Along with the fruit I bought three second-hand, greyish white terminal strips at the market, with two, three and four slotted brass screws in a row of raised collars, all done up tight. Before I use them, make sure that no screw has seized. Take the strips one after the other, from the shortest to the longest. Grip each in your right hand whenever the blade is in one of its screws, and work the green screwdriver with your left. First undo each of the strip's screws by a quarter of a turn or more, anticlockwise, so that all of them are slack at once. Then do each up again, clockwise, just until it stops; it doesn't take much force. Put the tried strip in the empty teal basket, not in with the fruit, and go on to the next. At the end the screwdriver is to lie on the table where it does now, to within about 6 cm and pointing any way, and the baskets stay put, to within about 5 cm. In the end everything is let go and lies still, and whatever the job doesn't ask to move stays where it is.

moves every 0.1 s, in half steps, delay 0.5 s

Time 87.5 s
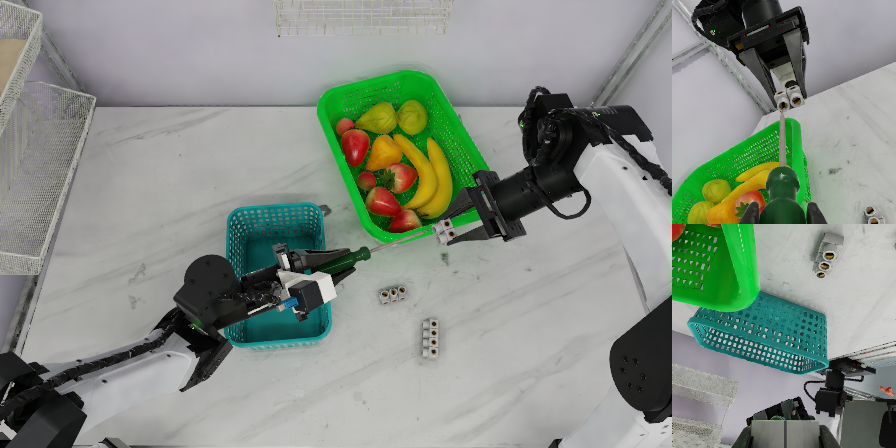C561 R538648326431572490536523410031 L503645313594502535527559424022

R499504509
R500500506
R500496504
hold
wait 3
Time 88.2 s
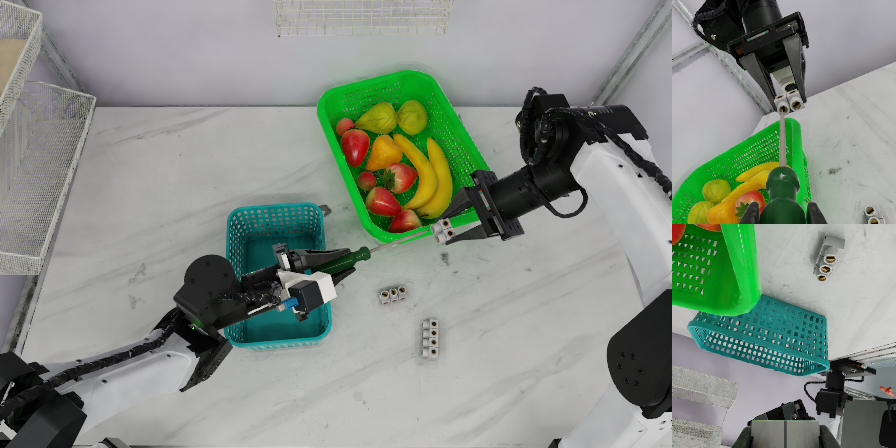C561 R538649327431572490536522409031 L503645313594502535527559424022

R503494490
R508486482
R506486483
R506486483
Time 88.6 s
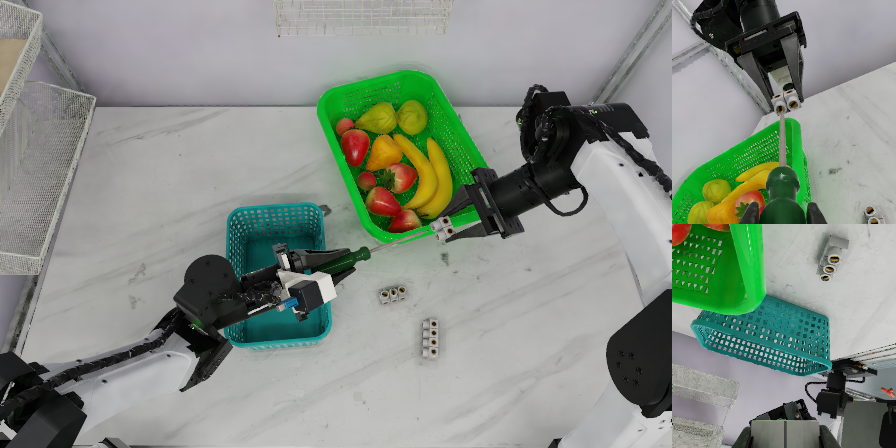C561 R538648328431572490536523410031 L503645313594502535527559424022

R502492489
R500496494
R497500499
R498502501
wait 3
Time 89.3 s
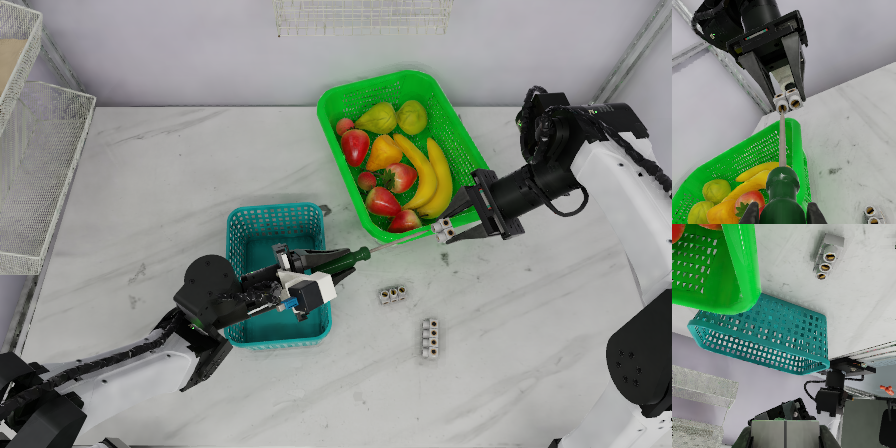C561 R538648327431572489536522409031 L503645313594502535527559424022

hold
hold
hold
hold
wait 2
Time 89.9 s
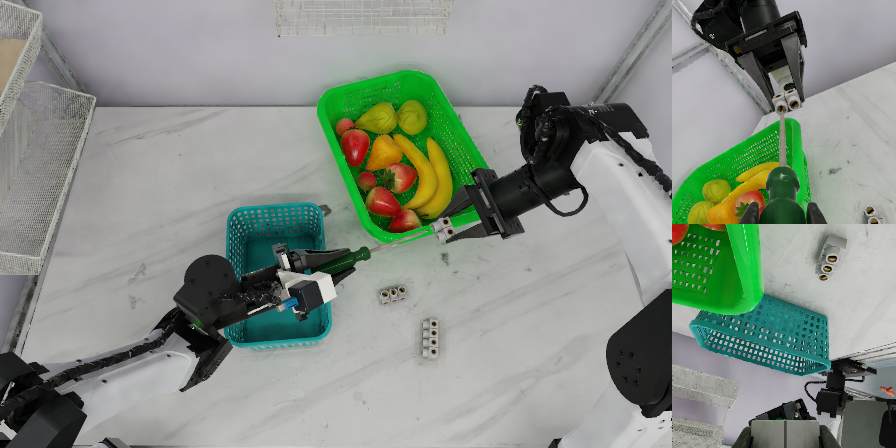C561 R538648327431572490536522410031 L503645313594502535527559424022

hold
hold
hold
hold
R494498496
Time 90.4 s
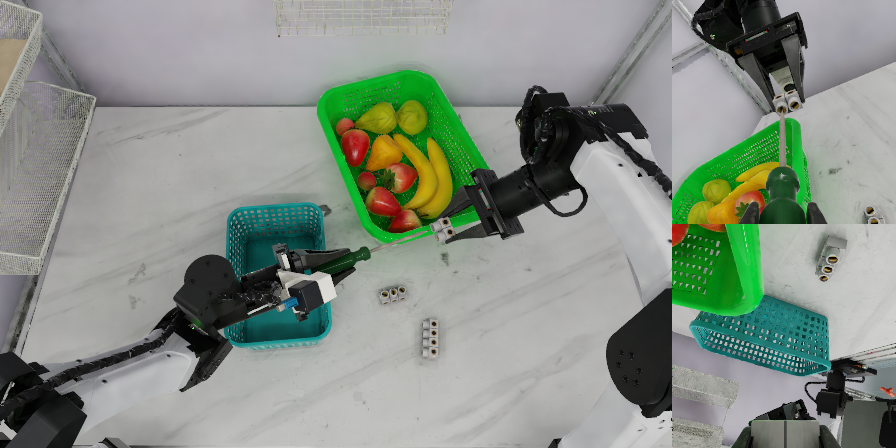C561 R538649327431572490536522409031 L503645313594502535527559424022

R489498493503496501490
R485496493
R480492493503494501490
R483492494
R489490493
R489490493
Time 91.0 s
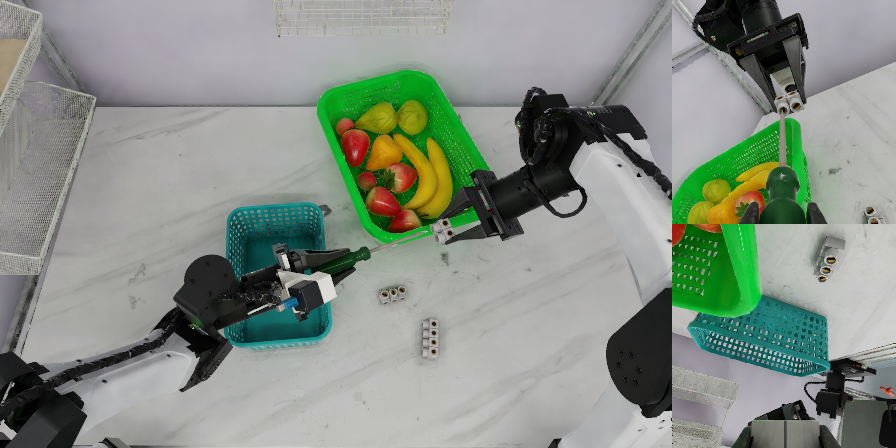C561 R538649327431572489536522409031 L503645313594502535527559424022

R489490493
R489490493
R489490493
R489490493
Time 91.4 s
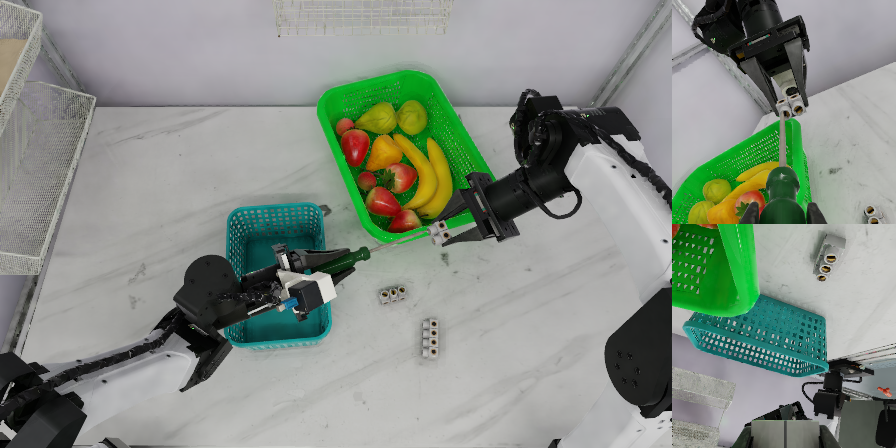C561 R537650327431572489538522410031 L503645313594502535527559424022

R491490493
R491490493
R491492493
R492492495
R492494495
R492494495
R492494495
R492494495
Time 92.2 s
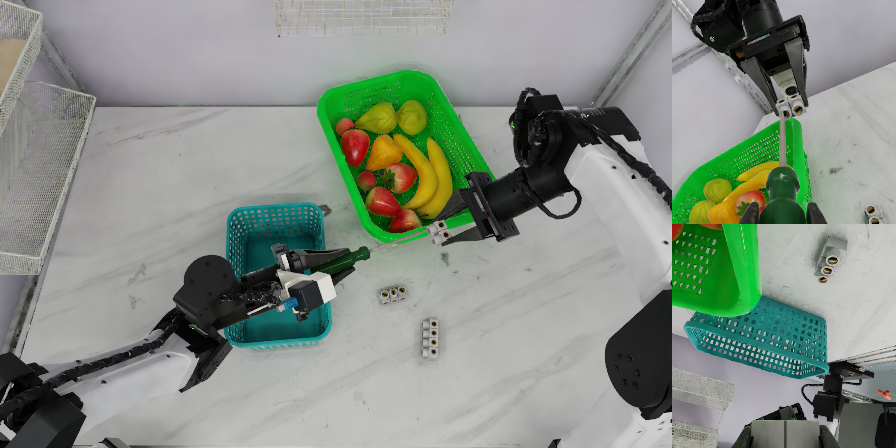C561 R537650327432573490538523410031 L503645313594502535528559424022

R493494494
R492494495
R493494494
R493494494
R492494495
R507494502499504503490
R520494507499508503490
R530494510499510503490
R535494514499512503490
R542496516499514503490
R544498520500514500490
R545502522501514497490
R543506524502512495490
R539508524504510494490
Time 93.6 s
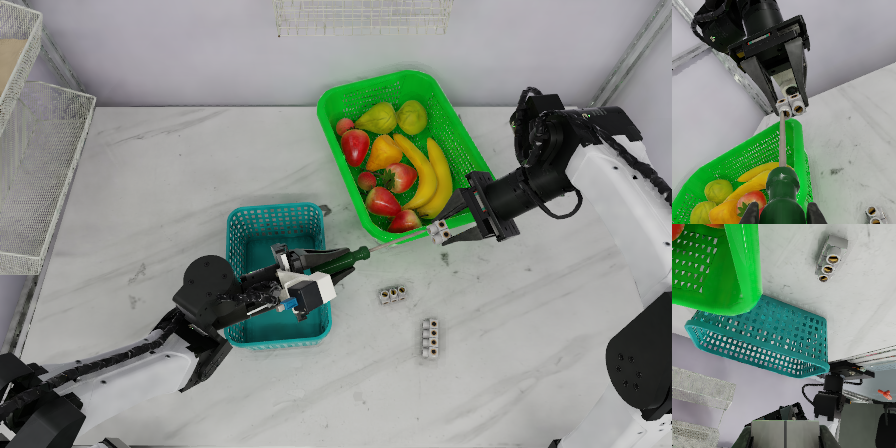C561 R537649327432572490538523410031 L503644313594502535528559424022

R536508523504510494490
R536508523506510493490
R538510522506510493490
R539510524506510493490
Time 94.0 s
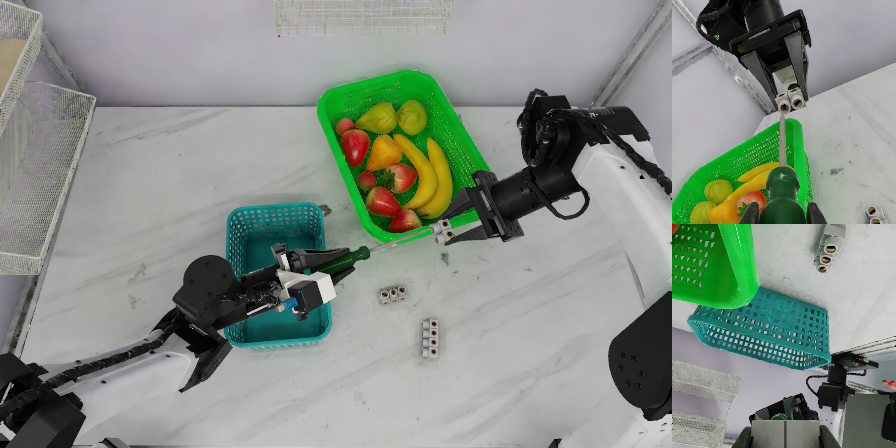C561 R538648326429570489535521409031 L503644313594502535528559424022

R534502521504508494490
R520494514503504492490
R510494509502500493490
R506500504500500494490
R506508500498500494490
